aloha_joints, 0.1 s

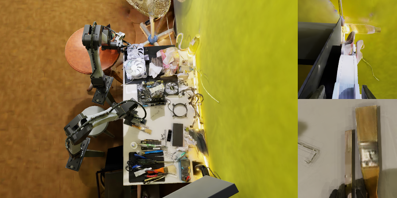R joints 54 115 71 -30 27 57, 303 67 14, 51 -7 -86, -11 -99 1, 22. L joints 104 124 53 -10 86 -11, 85 571 40, 97 26 -6, 5 4 100, 43. Camera 437 -119 1255, -9 28 -96, 96 29 0
[1.820, 2.159, 0.928, -0.168, 1.509, -0.194, 0.46, 0.944, 2.004, 1.243, -0.532, 0.473, 0.987, 0.23]

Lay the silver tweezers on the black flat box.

[1.820, 2.144, 0.918, -0.148, 1.506, -0.200, 0.47, 0.944, 1.988, 1.246, -0.529, 0.478, 0.990, 0.22]
